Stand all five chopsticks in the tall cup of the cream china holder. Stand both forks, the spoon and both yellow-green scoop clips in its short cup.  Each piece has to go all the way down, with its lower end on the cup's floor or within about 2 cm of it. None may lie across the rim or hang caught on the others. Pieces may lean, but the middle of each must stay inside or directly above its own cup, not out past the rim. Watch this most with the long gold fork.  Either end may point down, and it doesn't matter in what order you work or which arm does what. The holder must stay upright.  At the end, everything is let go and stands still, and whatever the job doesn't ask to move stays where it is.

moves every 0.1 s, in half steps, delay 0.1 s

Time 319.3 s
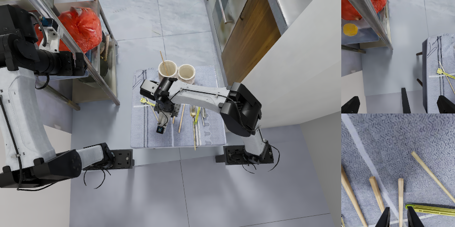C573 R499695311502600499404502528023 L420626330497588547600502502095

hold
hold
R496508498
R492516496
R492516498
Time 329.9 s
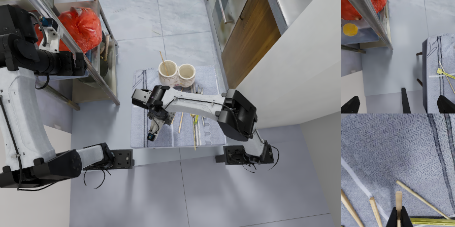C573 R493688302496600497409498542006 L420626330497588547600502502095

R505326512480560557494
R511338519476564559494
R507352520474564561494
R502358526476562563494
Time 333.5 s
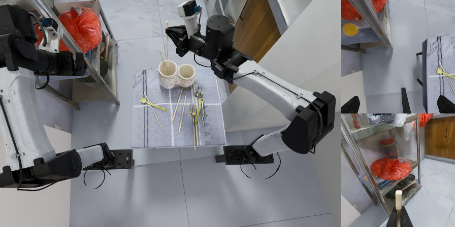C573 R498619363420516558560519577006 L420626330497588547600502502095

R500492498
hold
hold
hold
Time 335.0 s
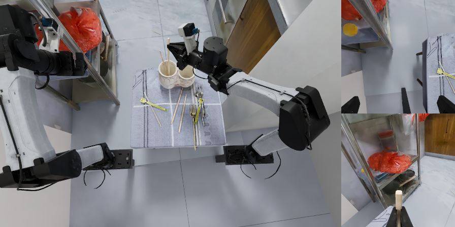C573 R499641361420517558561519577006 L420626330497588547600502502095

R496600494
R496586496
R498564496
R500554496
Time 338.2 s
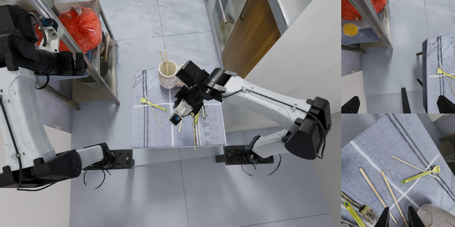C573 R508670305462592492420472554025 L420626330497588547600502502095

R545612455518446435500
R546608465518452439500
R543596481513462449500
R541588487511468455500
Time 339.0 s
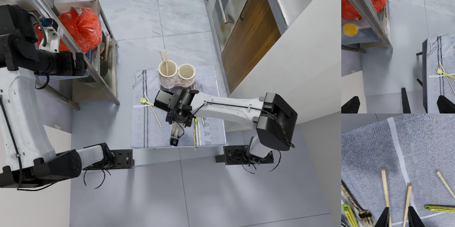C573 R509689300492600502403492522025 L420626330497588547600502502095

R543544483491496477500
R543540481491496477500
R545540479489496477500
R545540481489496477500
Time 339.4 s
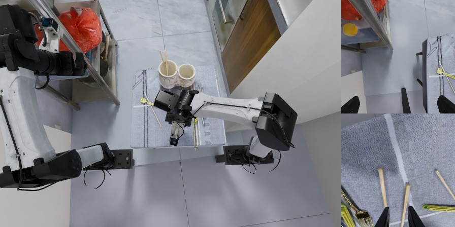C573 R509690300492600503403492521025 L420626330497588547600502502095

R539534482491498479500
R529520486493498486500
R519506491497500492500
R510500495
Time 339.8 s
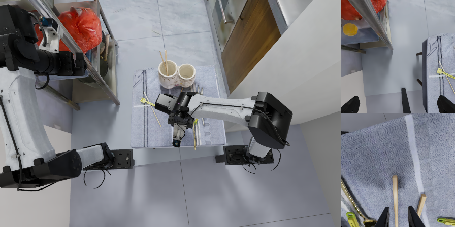C573 R513694298500600499402500520025 L420626330497588547600502502095

R506500496
hold
hold
hold
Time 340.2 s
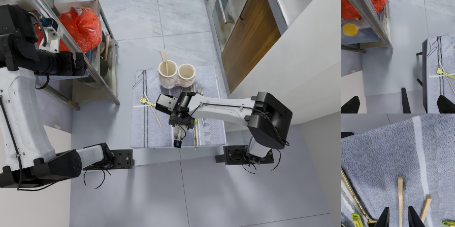C573 R515694298502600499402502520025 L420626330497588547600502502095

R498498500
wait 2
R498498500
R496496502
R496496502
R498498502
R498496502
R498496502
R498496502
R498498502
R494510500
R492518498502500502500
R492520498
R494526498
R496528502
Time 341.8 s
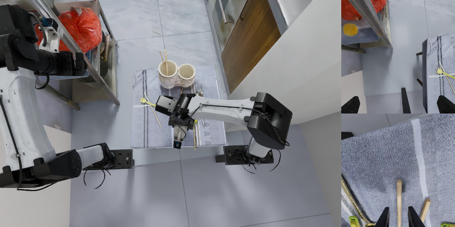C573 R514695297500600499402500519025 L420626330497588547600502502095

R498532502
R500534502
R502536500
R500534500
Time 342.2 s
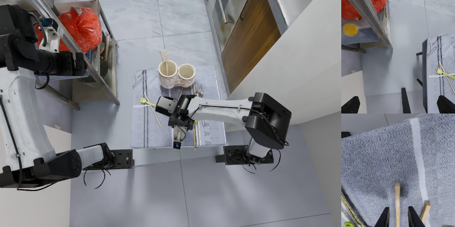C573 R513698297500600500402500519025 L420626330497588547600502502095

R502532500
R500526500
R502522500
R502520500
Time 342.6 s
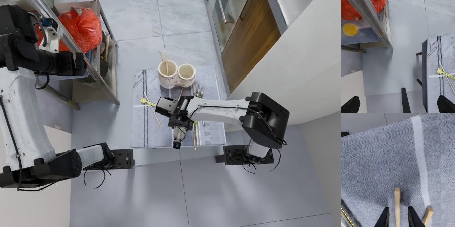C573 R513699297499600500402499520025 L420626330497588547600502502095

R502520500
R504520500
R504516500
R502508500
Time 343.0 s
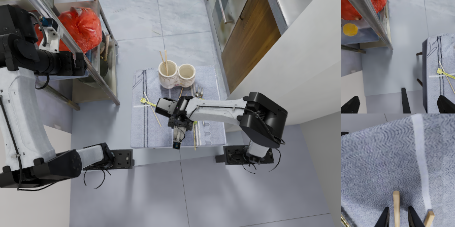C573 R513701297500600500402500520025 L420626330497588547600502502095

R502508500
R502506500
R502510500500502498475
R502512500500502498475
R502510498500500498490
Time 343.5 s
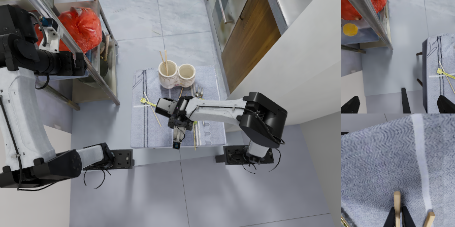C573 R513701297500600500402500521005 L420626330497588547600502502095

R504508498500500498495
R504506498500500498495
R504504498500500498495
R502490498
R500478500
R500452502498502502495
R498428502496506504495
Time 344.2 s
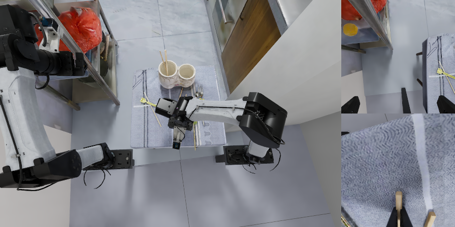C573 R514700297502600500402502521005 L420626330497588547600502502095

R492404505489518519495
R490388507480530531495
R493374510471542542495
R491366513465548548495
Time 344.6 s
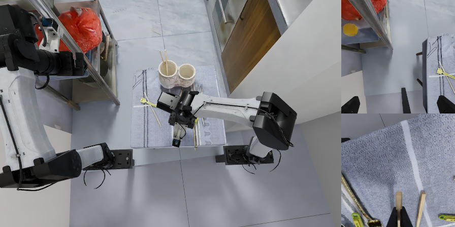C573 R514688299492600495405494532005 L420626330497588547600502502095

R487358513461550552495
R483352515459550554495
R481350523458550556495
R480348529458550556495
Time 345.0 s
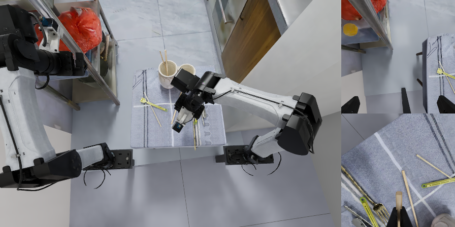C573 R513670304466593485421481558005 L420626330497588547600502502095

R479348541458550556495
R479346549458550558495
R478346561458550560495
R478346567460550560495
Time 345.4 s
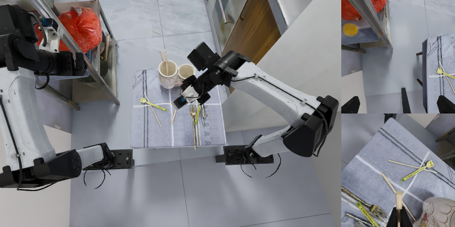C573 R512653314441579483447478582005 L420626330497588547600502502095

R475346581462548562495
R472346592464548564495
R467354606464548564495
R463366618464548562495
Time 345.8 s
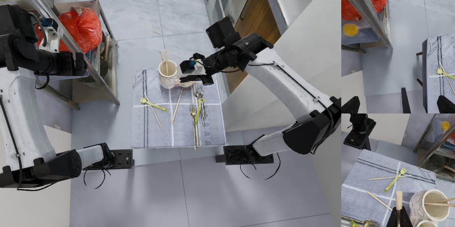C573 R510635329420559491478485596005 L420626330497588547600502502095

R456378624466548562495
R452380629468550562495
R448390621474546561495
R449406611476542557495
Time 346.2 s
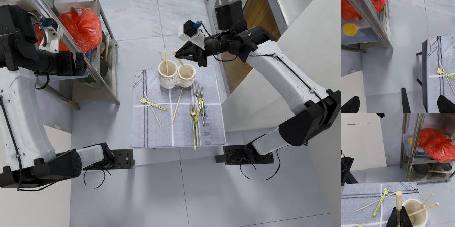C573 R503624347408539506507502600005 L420626330497588547600502502095

R452428591483536549495
R457446575487532541495
R466454556494526534495
R472456538500520528495
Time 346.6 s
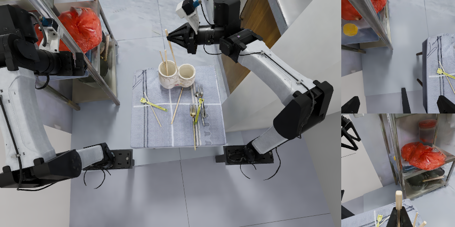C573 R497622359405525518523518596005 L420626330497588547600502502095

R483456523507512520495
R491458517511508517495
R497462514511506513495
R497468510511504511495
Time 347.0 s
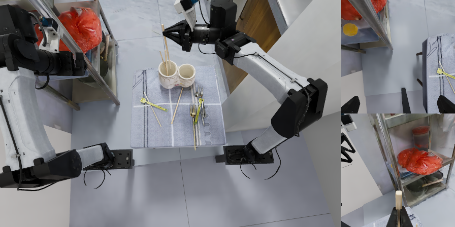C573 R495620361405520522526521594005 L420626330497588547600502502095

R498472508511502509495
R498472506512502507495
R498476504510500507495
R500482502508500504495
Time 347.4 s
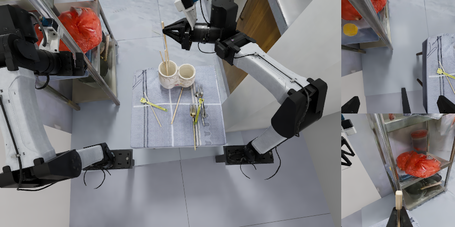C573 R495618362404517524527519594005 L420626330497588547600502502095

R500486500
R500492500
R500496500
hold
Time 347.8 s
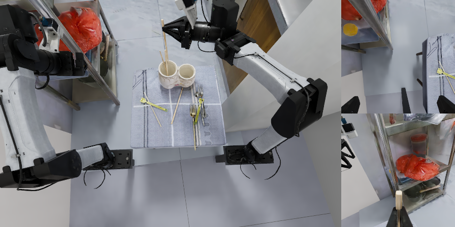C573 R495617362404515524527518595005 L420626330497588547600502502095

hold
R500516498
R500536496
R502564496
R502584494498500498495
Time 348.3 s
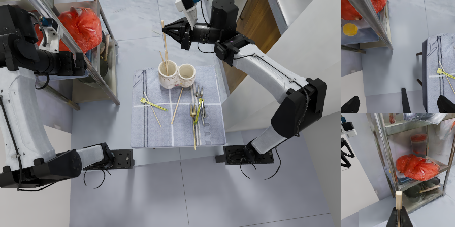C573 R495621362404516524527518595005 L420626330497588547600502502095

R502584494
R500582498
R500584500
R498586500
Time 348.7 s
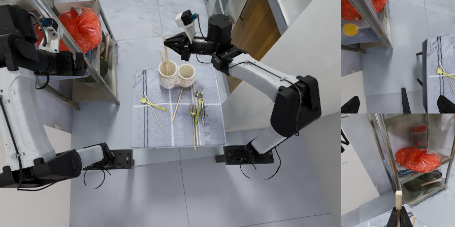C573 R496636361404518524527520594005 L420626330497588547600502502095

R500586498
R500582498506500502495
R500566500506500502495
R500552500508500502495
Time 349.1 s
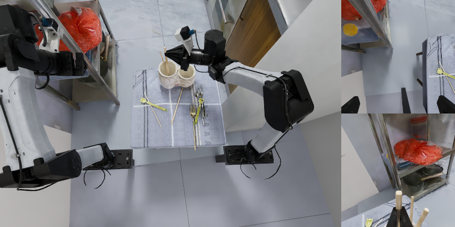C573 R496651360405519524527521594005 L420626330497588547600502502095

R500534500508500504495
R500526498506500502495
R500518500
R500514498
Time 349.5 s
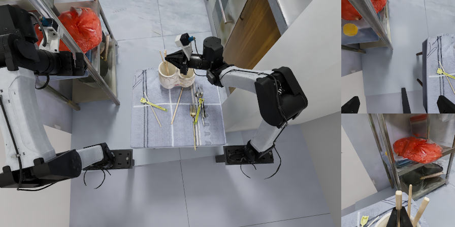C573 R496655360404516524527519594005 L420626330497588547600502502095

R500510498502500500515
R500512498500500500515
R510506495498500498514
R518502493
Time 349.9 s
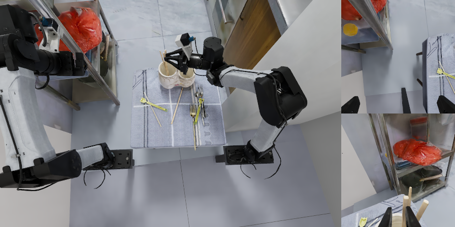C573 R496654360404515524527517595020 L420626330497588547600502502095

R531496486503492490500
R539484480507484484500
R544474467518472473500
R545468459526462466500
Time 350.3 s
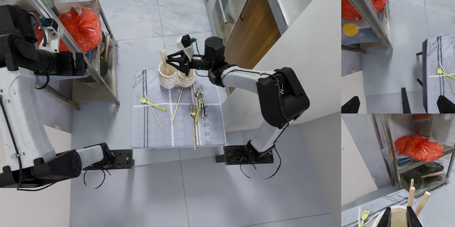C573 R499655358404521520523515596021 L420626330497588547600502502095

R538474438533450458500
R535494418533442450500
R534520398532438444505
R535536386528436440505
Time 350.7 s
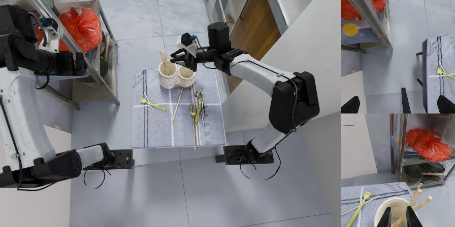C573 R502649354408538505502491600023 L420626330497588547600502502095

R534548376528436438500
R528554371528436438500
R528566373528436436500
R531568382528438434500
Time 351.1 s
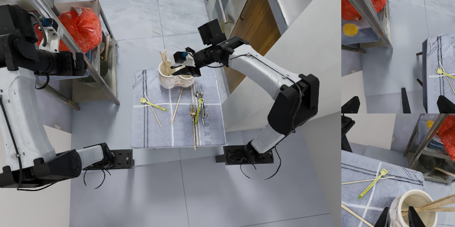C573 R503654338423562489468477592025 L420626330497588547600502502095

R531572392530440434500
R530576398532442434500
R532586408532444434500
R531588416532444434500
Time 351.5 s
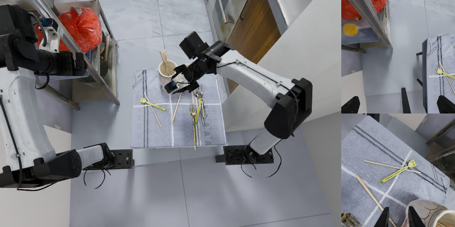C573 R502663321448584483436475572025 L420626330497588547600502502095

R533598428532446434500
R534604434534446434500
R537604450532450438500
R542604463530454440500
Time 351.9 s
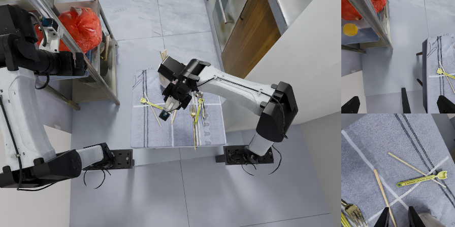C573 R501677310476597490413483546025 L420626330497588547600502502095

R543596481523464447500
R543588493519472457500
R540568499510482469500
R536552498505490478500
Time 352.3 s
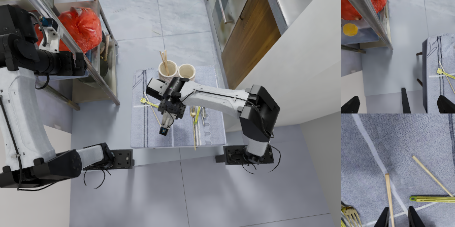C573 R503690308495600499405495531025 L420626330497588547600502502095

R530532496499494484500
R529520492497494488500
R529514490495494488500
R531514488495496486500
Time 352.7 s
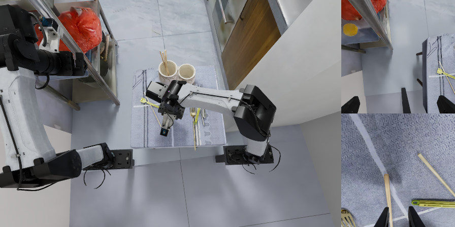C573 R502692309495600502405494530025 L420626330497588547600502502095

R533512486493496486500
R533512486493496486500
R531512486493498486500
R527510488495498488500
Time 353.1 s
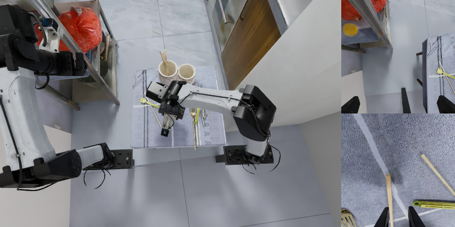C573 R504693308498600501404497529025 L420626330497588547600502502095

R518506493497500492500
R510502497
hold
hold
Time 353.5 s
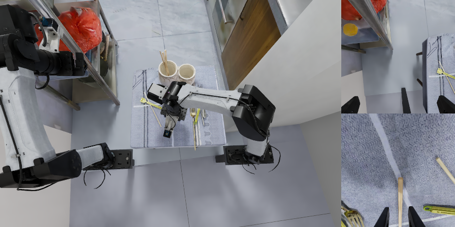C573 R506694307502600499404502528025 L420626330497588547600502502095

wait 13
R494512500
R492522500
R492524500
R496526498
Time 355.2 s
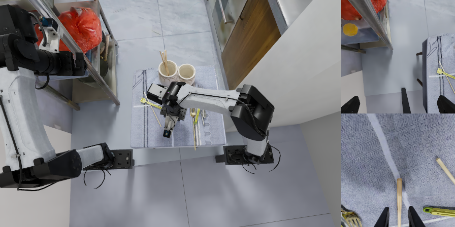C573 R506696308501600500404501528025 L420626330497588547600502502095

R498524496
R502524494
R502524494
R502524494
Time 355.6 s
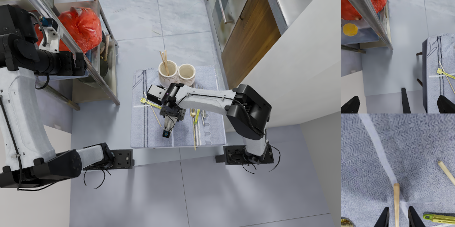C573 R505699308501600500404501528025 L420626330497588547600502502095

R500522494
R500520494
R502514494
R502510494
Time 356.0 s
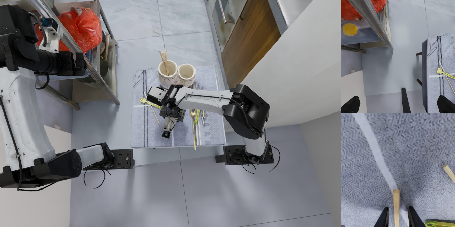C573 R505701308501600500404501528025 L420626330497588547600502502095

R502508492
R502508492
R502508492
R504508494
R504508492
R504508492
R506510492498502500474
R506512492498502500474
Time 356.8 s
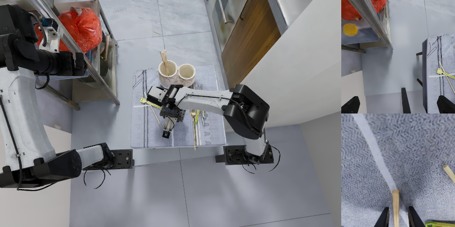C573 R505701308501600500404500528010 L420626330497588547600502502095

R506512492498500500490
R506508492498500498495
R506506492498500498495
R506502492498500498495
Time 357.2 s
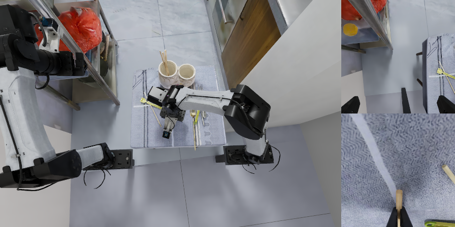C573 R505701308500600501404500529005 L420626330497588547600502502095

R501496484
R498488476
R490472463
R483456451
R485426455496502502495
R484396467498506506495
